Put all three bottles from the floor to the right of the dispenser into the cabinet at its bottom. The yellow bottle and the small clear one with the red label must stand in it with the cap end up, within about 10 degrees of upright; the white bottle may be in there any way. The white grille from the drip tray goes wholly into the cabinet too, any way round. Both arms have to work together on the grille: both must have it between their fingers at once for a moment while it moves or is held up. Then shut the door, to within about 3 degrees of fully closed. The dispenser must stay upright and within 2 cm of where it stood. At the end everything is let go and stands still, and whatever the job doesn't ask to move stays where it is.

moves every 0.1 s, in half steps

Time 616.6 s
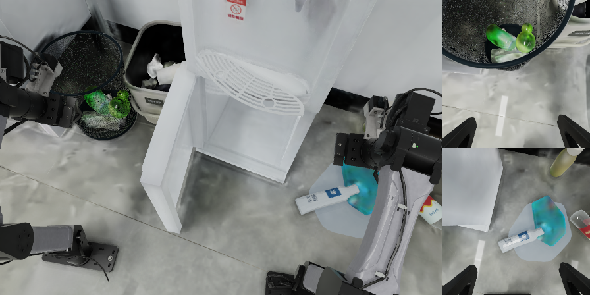C562 R578660337507589545599500485092 L403659364507588548598502482092

R499480494512492488491
R496460490524482474491
R486438476536472456483
R478418465546464442487
R468416467545458436486
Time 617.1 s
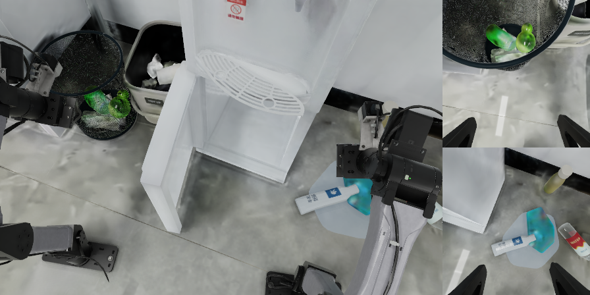C562 R574652332515579560599484497070 L403659364507588548598502482092

R469422472542458433492
R470430487538458431492
R471434494535460430500
R470428501537462429500
R468420503542464431500
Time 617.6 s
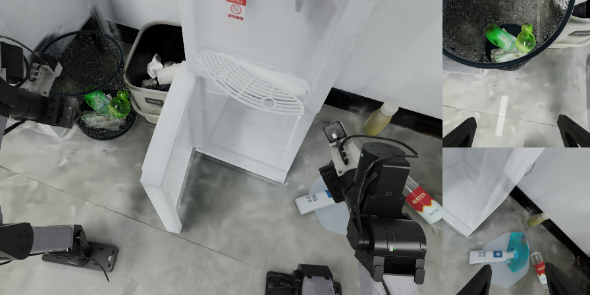C562 R563642326518556581582446520060 L403659364507588548598502482092

R466414505544466430500
R466410505548468432500
R465406508548470432500
R465404508550474433500
R460398504552478435494
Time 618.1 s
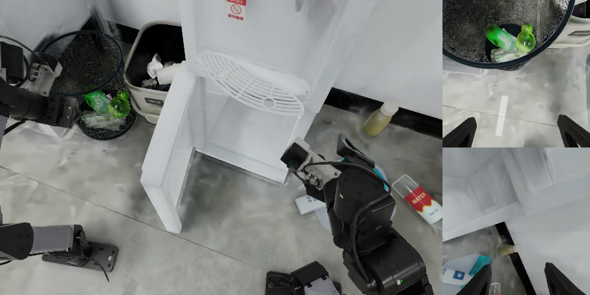C562 R551631326507529595544413523059 L403659364507588548598502482092

R457398499553480437494
R446400492551480441494
R439406487550480446500
R431426489542476459494
R430444491534474470495
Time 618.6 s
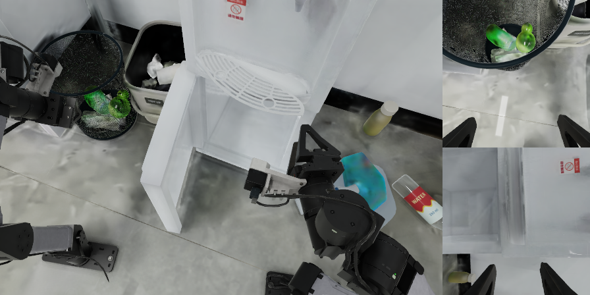C562 R534620325487505599505400506049 L403659364507588548598502482092

R462466504520488485495
R482484515511498492500
R495492517506502497500
R496494511
R493490505505498503500
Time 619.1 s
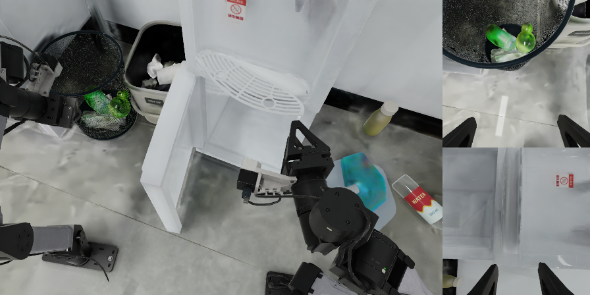C562 R532619326486502599498400502046 L403659364507588548598502482092

R492488501505496505500
R492488501505496505500
R494490501505496505500
R494492501505498503500
R498494500
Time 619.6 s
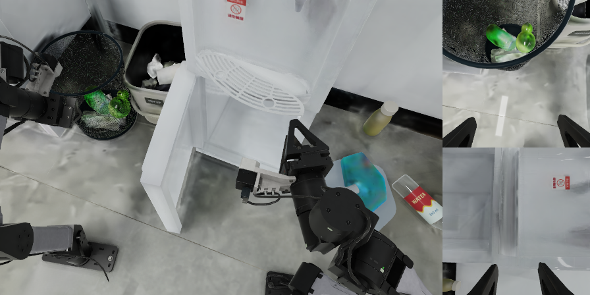C562 R531618327485501599499400501046 L403659364507588548598502482092

R500494500
hold
hold
hold
hold
R481494519503490504500 L522486501510520496493
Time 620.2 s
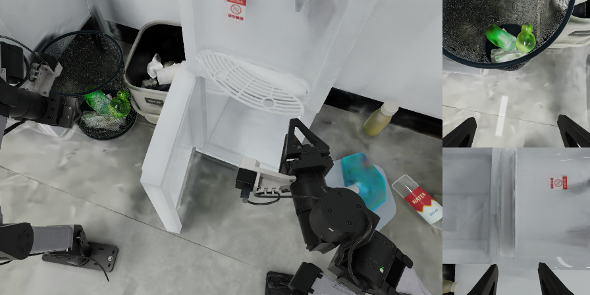C562 R530617327484500599500400499046 L403659364507588548598502482091

R462488538505482505500 L547472501521540491493
R469492558503488504491 L572450497535560488485
R473500561500492500491 L590432492548574486488
R489504548498498500490 L599420486557582489485
R501498534500500502494 L605418485559586491491
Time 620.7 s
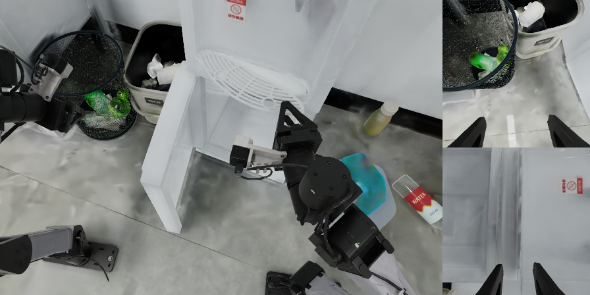C562 R528619338485502599498400502033 L414651361528577558588504452068

R502492514503500504483 L605420485562586492491
R501488504503498504486 L603422484564584494495
R498488498503498504474 L600422480566584498500
R500488498503498504481 L600418476569582499500
R501490496503500504495 L597414475573580501500
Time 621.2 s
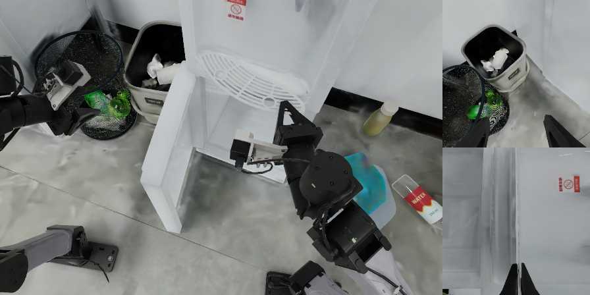C562 R528617340484499599500400499003 L430640358557556560557526422062

R502502498 L593416473575578500500
R507500493496504499500 L589416472579574500500
R511496490493508497500 L584414470581572501500
R506490475493506497497 L582412467583570501500
R502484463495504497497 L580410467585568501500
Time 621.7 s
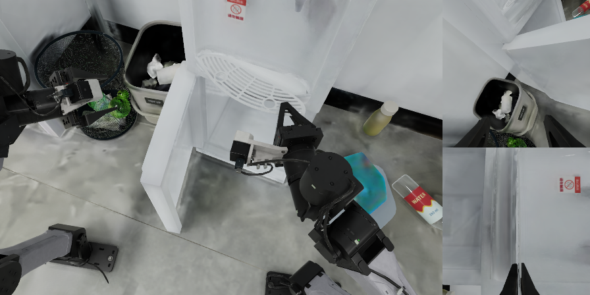C562 R528617338484501599499400501003 L444628354579535551523560423062

R487484454495488497497 L578414465587564498494
R478482453495474497497 L577418463589562498494
R480480451493462497497 L575422464589558498495
R479476445494452499497 L573420462590556496500
R496466446498458502497 L571424460590552494500
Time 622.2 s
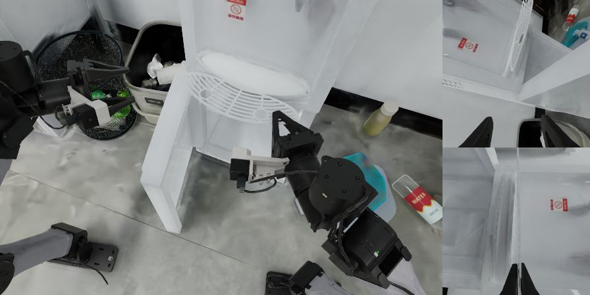C562 R524614332468505595496400504003 L458616349594514532501591457055

R508458450503468506497 L570428459590550492500
R512462462505480505497 L570440459582544491494
R514466472505490505497 L571450460571538491494
R509474478505496505497 L563472466545530493494
R504484487 L556488469526524496500
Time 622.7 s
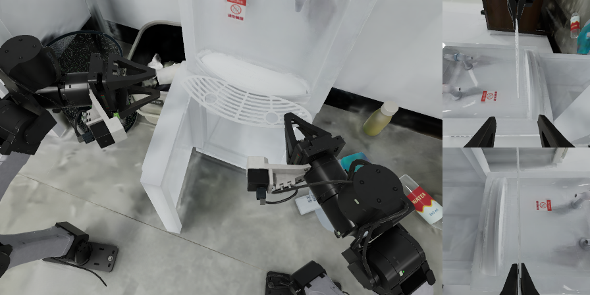C562 R527609327461501592499400501003 L472609343599503511498600495048

R504488489 L535492478514514498500
R506486489 L518492487510506496500
R504488489 L505488495508502497500
R504486489 L502488498508500497500
R506486489 L502490498506500497500
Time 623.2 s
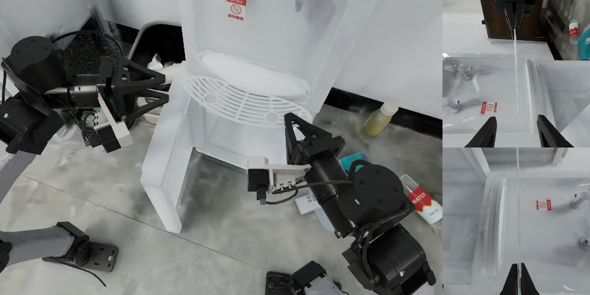C562 R528608327461501592499400501003 L475609341600502506498600497047

R505488491 L502490498506500497500
R503492493 L502492498
L502494498
L500496498
hold
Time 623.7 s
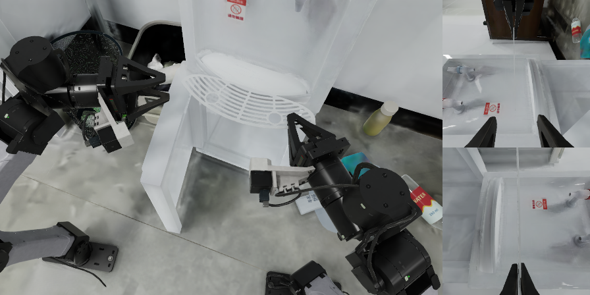C562 R528607326461500592500400500003 L475608341600501506499600499047

hold
hold
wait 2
L527498516502492500492
L556496532502482498492
L577496524502488500482
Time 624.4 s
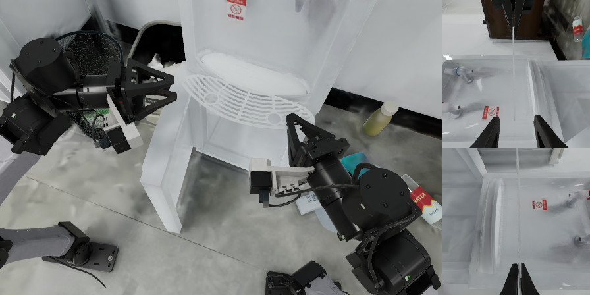C562 R528607326460500592501400500003 L481608341600501507499600499036

L580494518500492500486
L560490507502496498483
L542486497504500497490
L520484501504500497479
L511484502504500497483
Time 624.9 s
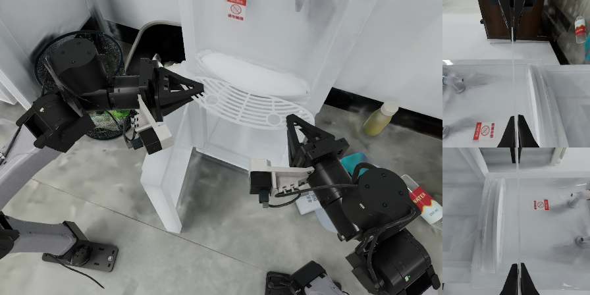C562 R528607326460501592500400501003 L491609341600502507498600499004

L505492505
L505496505
L505496505
L505496505
L505496505
L503498504
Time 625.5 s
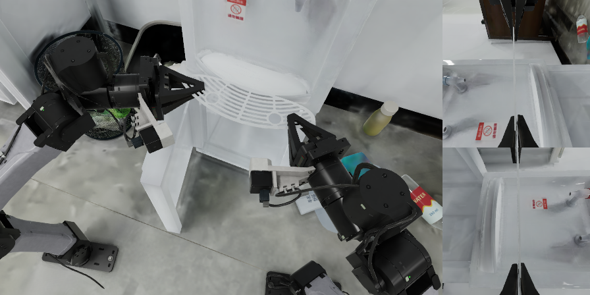C562 R528607326461500592501400500003 L491608341600501507499600500003

hold
hold
hold
L498502502498500500524
L494502501498500500524
L470502489496504501527
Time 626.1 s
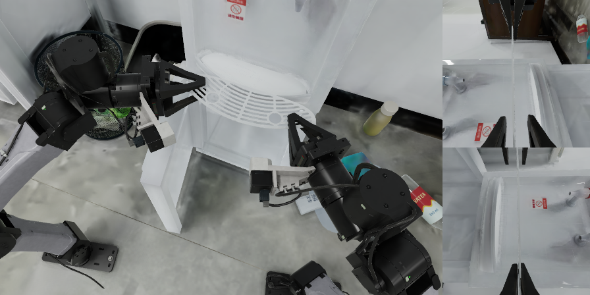C562 R528607326461500592501400500003 L492608342600502507498600500028

L443502473494510501511
L405508473476502500507
L374516471457494499500
R509522482489496508497 L372540470433486496495
R519544465480492517497 L386566471415482497495
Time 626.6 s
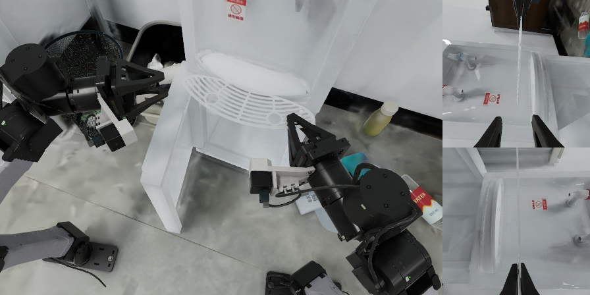C562 R528607325460500592502400501003 L472608341598499517503599487034

R541586437463500536497 L411598476404482495490
R558626420449508549497 L425612484398482494493
R559654412441510560497 L441624485397482490489
R558668416438512567497 L449624482397482486492
R538678456430514568497 L464632477398482484488
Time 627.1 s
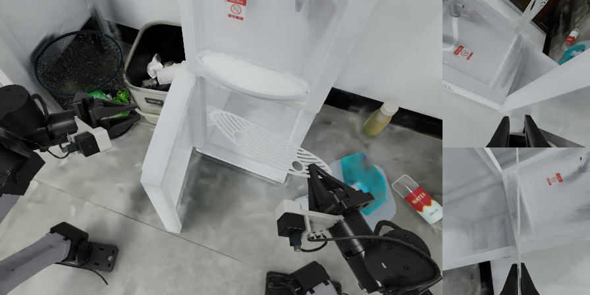C562 R538626309460507591533408521003 L459626339595505531515579441017

R524676486428518570497 L471634480400480481492
R520660527431542564497 L479644481398480482492
R520648551436564557497 L485648482400480481500
R508626564447578551497 L491648479402482483500
R491614568457582545497 L494644475408482482500
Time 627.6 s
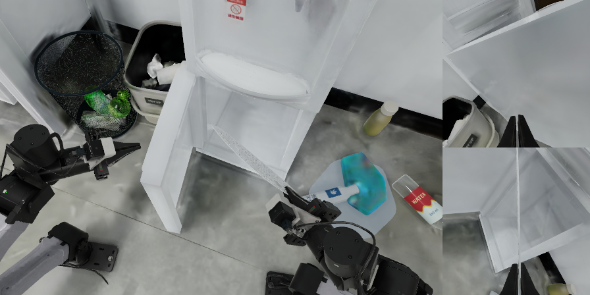C562 R532652312464531588564439547003 L455653335592516536529534411004

R493608584471600537497 L494628477423484486496
R490598589487604534497 L494610477437488488500
R469596598502586524497 L495572483458492490500
R450598607508568511497 L496550486475496494500
R461600624505542493497 L498524488487500494500
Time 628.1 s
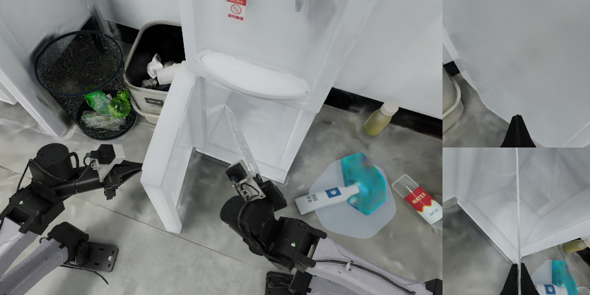C562 R521677331507544590582446520003 L455671332590525536537504407000

R474592640501524480497 L500512490493502495500
R506572651500506472497 L500506490495502497500
R515554660499492468497 L500506490
R542552653499488466497 L500506490
R559556645498486464497 L500506490
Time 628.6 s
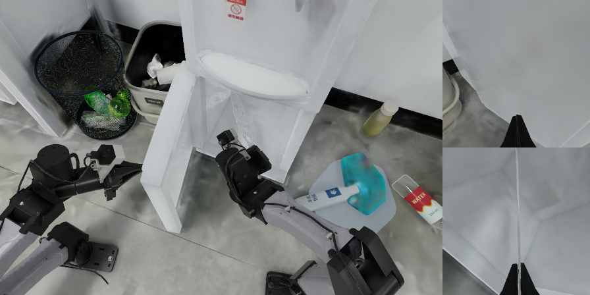C562 R524695361523546586572432517003 L455671332590525536537502407000

R564560609498492474497 L501506492
R561564581497500482497 L501506494
R541566544498502488497 L501502496
R530566524497502492497 L501498496
R523564502493502495497 L501496496
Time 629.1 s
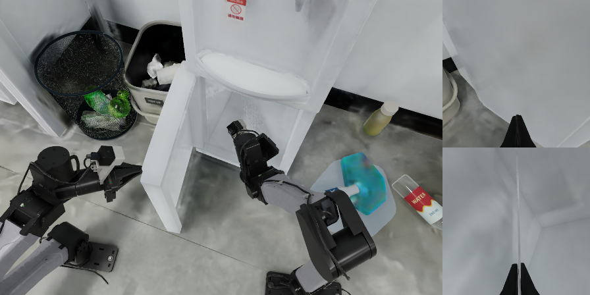C562 R532707375527546585564426519003 L454672332590525536537501407000

R523558492491504493497 L501498496
R523542490491504495497
R523530490493504495497
R523522490495504497497
R523522490495506497497
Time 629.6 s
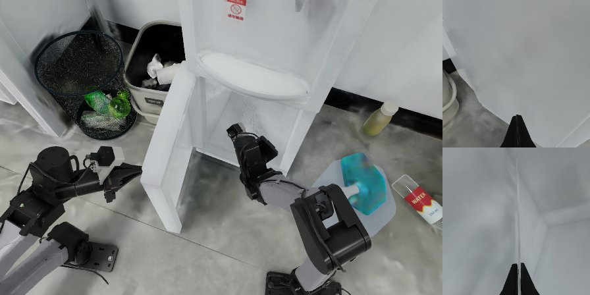C562 R532711375527547584564426521003 L455672331590524535536501407000

R523522490493506497497
R523522490493506497497
R521520491493504497497
R515518492495504497497
R507510495
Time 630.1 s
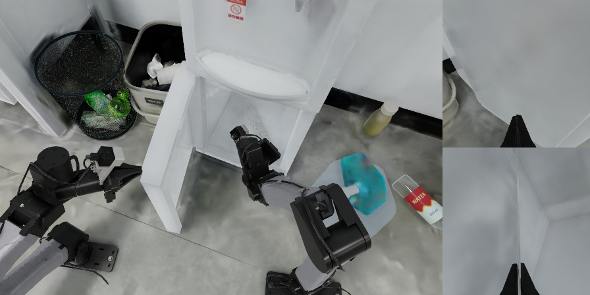C562 R535713374529548583563426521003 L455672331591524535536501407000

hold
hold
hold
R502500498500500500517
R502500498500500500517
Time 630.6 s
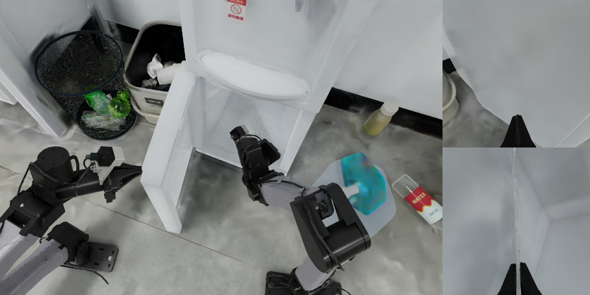C562 R535714373529548583563425521012 L455672331591524535536501407000

R502500500500502500513
hold
R500496502
hold
R502492473495506497506
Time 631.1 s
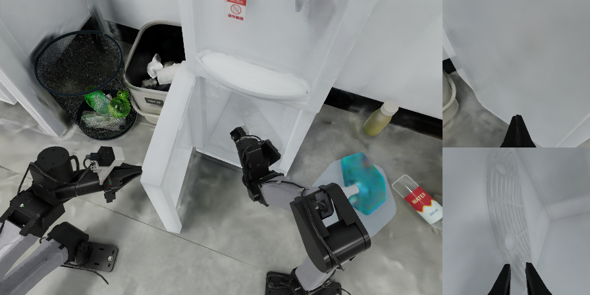C562 R536714373530548582563425521020 L455672331591524535536501407000

R505488443489510494506
R499480415488512498508
R486468399491512506505
R476476397493520519521
R472490397490532528519
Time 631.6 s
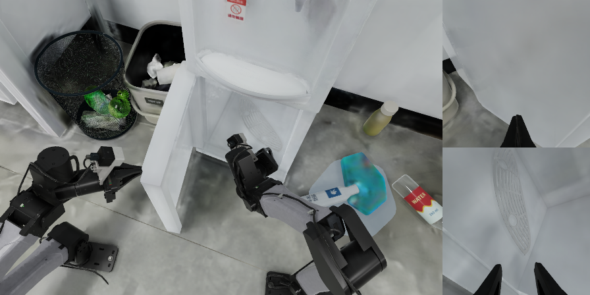C562 R531709360532552579569430518042 L455672331591524535536501407000

R469492408493540535530
R467472422500544540521
R491462433511554545521
R516464437515560544512
R556476434519570542507
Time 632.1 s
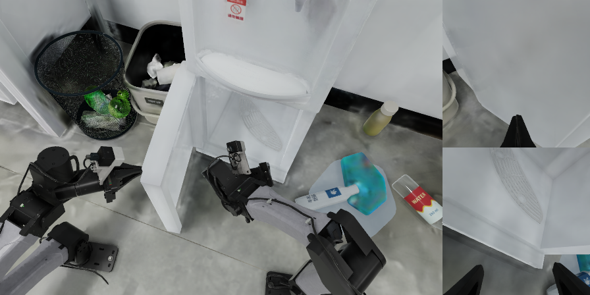C562 R526707348537560571587451495078 L455672331591524535536501407000

R581478437523576541500
R595476432528580538500
R602476427530582534500
R605486423527582530500
R607496420523580529500
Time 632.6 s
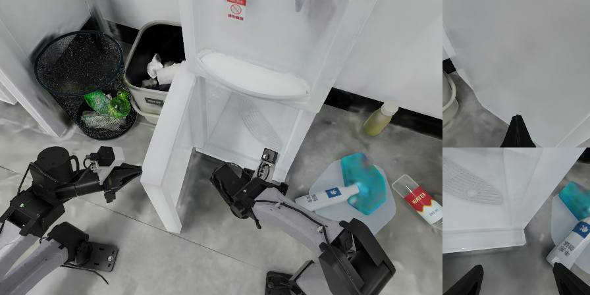C562 R538705339551561560583482447079 L455672331591524535536501407000

R607512424514580526505
R606526431508580523505
R598538438501580522506
R587546438496580523500
R571546448491570518500
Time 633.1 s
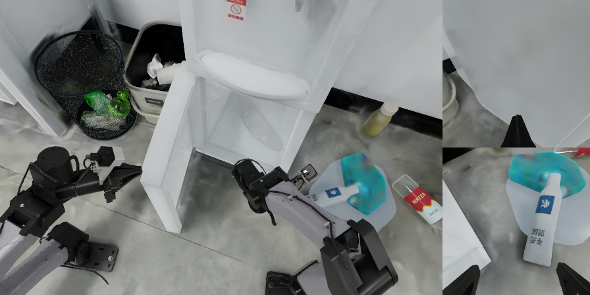C562 R556710333565567537547504412086 L455672331591524535536501407000

R558544454488560512500
R539528463485538504500
R526512472484524501500
R514498475486510498500
R511492478486504498500
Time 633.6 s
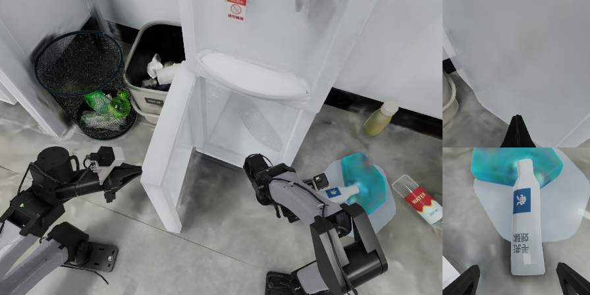C562 R561717331568570522526505404086 L455672331591524535536501407000

R508490476485502496500
R509490478485502496500
R509490478485502496500
R509490478485500496500
R509490478485500496500
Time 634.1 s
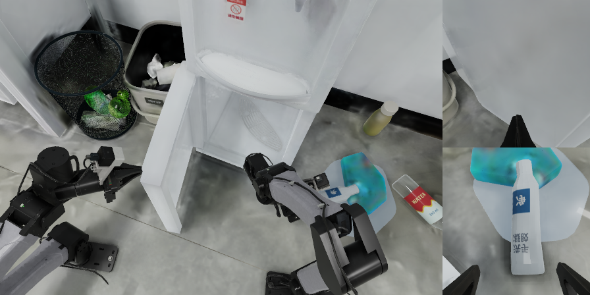C562 R561716331568571521525505403086 L455672331591524535536501407000

R509494478487500496500
R507494481489500496500
R506496487491500497500
R503496493
hold
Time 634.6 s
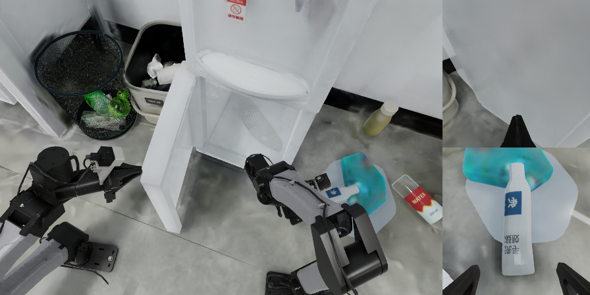C562 R562715329569571517525499403086 L455672331591524535536501407000

hold
hold
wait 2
R504518528509494503500
R511534555515488506500
R528552552515490504492
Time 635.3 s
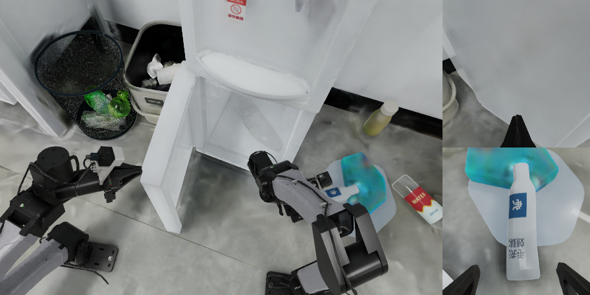C562 R564717331567571519525501403085 L455672331591524535536501407000

R544562536508490501492
R543556517504494497491
R538546510501496496495
R527534506501496496495
R524528496499498496500
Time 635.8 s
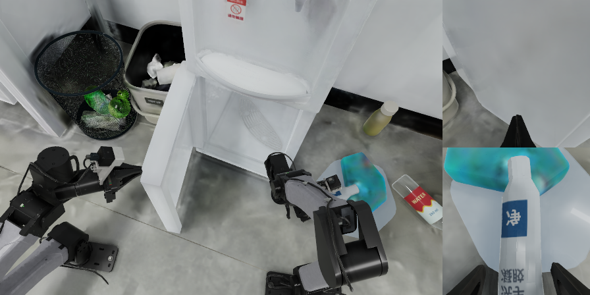C562 R573725332568572517525499403073 L455672331591524535536501407000

R516520498499498496487
R508516501502498498488
R503514504504496497488
R503512504504498497493
R502512502504498497460
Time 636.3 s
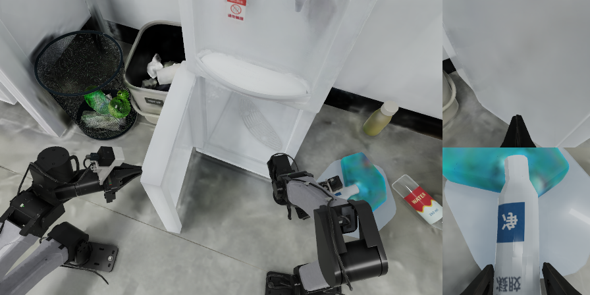C562 R574726331568572516525498403052 L455672331591524535536501407000

R504512501504498497460
R504510501504498497460
R502510500502498498460
R500510500502500500460
R504484473489502498490
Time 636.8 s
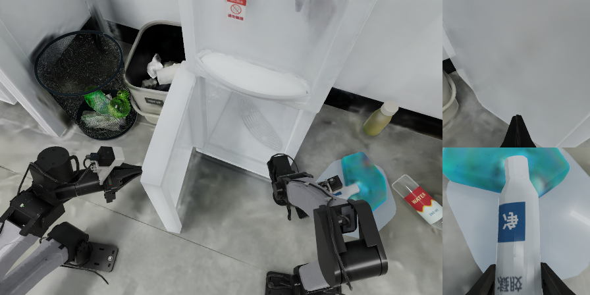C562 R574726332569571517526498403048 L455672331591524535536501407000

R508458448477502496490
R504422439481502495490
R497388442489504498490
R489388480510502500490
R483408505518498501490
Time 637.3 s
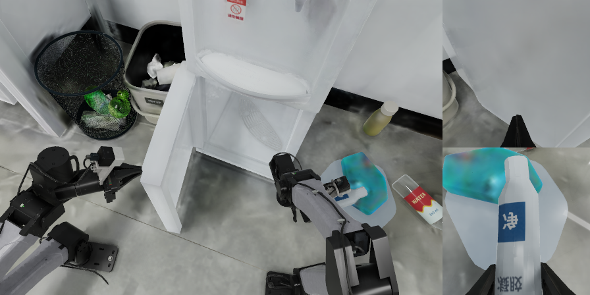C562 R574714325569571514525495403048 L455672331591524535536501407000

R486446502512498500490
R492464499506500499490
R494470501506500499490
R495470505508500499490
R495470507508500499490
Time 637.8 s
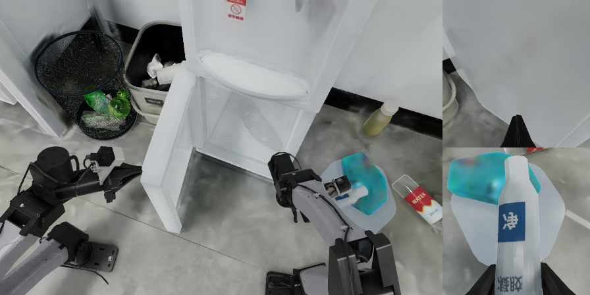C562 R573712325568571515525496403048 L455672331591524535536501407000

R495470507508500499490
R497474507508500499490
R500482502
R502492500
R502496500
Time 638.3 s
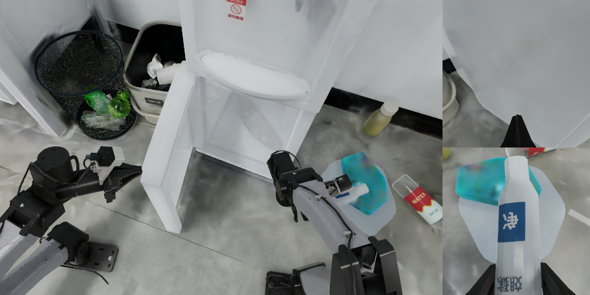C562 R572709325568572517525499403048 L455672331591524535536501407000

R502496502
R503496504
R503496504
hold
hold
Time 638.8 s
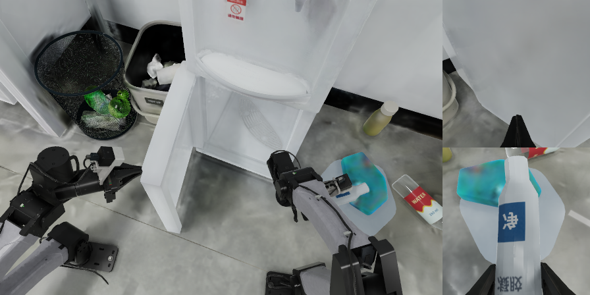C562 R573709325569571517525499403048 L455672331591524535536501407000

hold
hold
hold
R471498472486492512490
R443492444472484525490
R396482433468470540490
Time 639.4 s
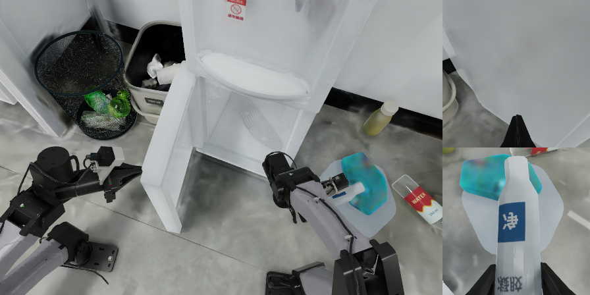C562 R567707323564574519532496405048 L455672331591524535536501407000

R367478428469462549490
R344480434474452553490
R332484437476446554490
R325486459483432549490
R319484480491422548490
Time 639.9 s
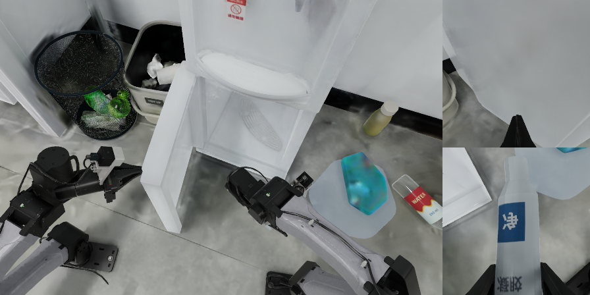C562 R536700317531589533568503427048 L455672331591524535536501407000

R325478532514420536490
R325472582533420531490
R365488633548440511490
R401504668557458491490
R454526671545474475490
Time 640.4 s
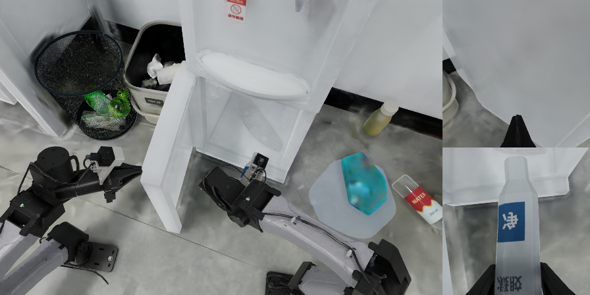C562 R514699331511583555591514461048 L455672331591524535536501407000

R496544667527486467490
R525546656504494471490
R530538651488496478490
R530512661485498494490
R530504665483498507490
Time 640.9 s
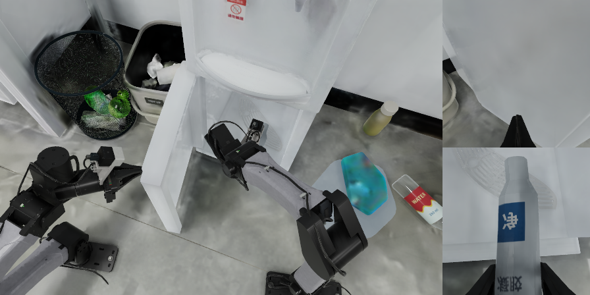C562 R523706361529581552590495457048 L455672331591524535536501407000

R540510654486500512490
R546520638490500514490
R532534602496498513490
R515540581504498514490
R498550549504496514490
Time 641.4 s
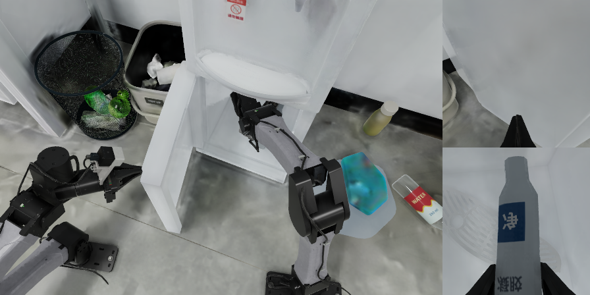C562 R534709382532583545587493451048 L455672331591524535536501407000

R486552539506494513490
R484550527504494514490
R488554516500494510490
R492550511498496511490
R490544512500496510490
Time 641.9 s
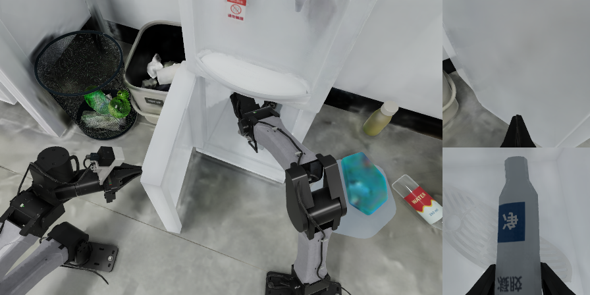C562 R534712383531583545587494452048 L455672331591524535536501407000

R490536514502496512490
R490534514502496512490
R490532516502496512490
R490530516502496512490
R490526516502496510490
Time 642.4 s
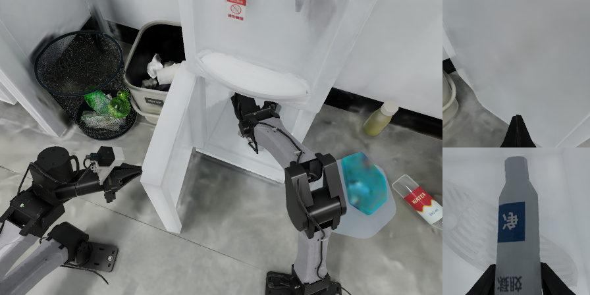C562 R534715383529584545588495452048 L455672331591524535536501407000

R492518513503496508490
R492510511503498506490
R493508505
R494508501
R496508499
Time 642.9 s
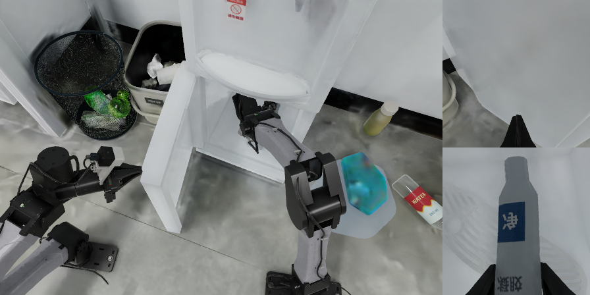C562 R533716385527584547588498453048 L455672331591524535536501407000

R498508498
R498508498
R498508498
R498506498
R498506498
R500506498
R498506498
R498506498
R498506498
R500506498
R498506498
R498506498
R498506498498500500521
R498506498498500500521
R498506498498500500518
R503498495
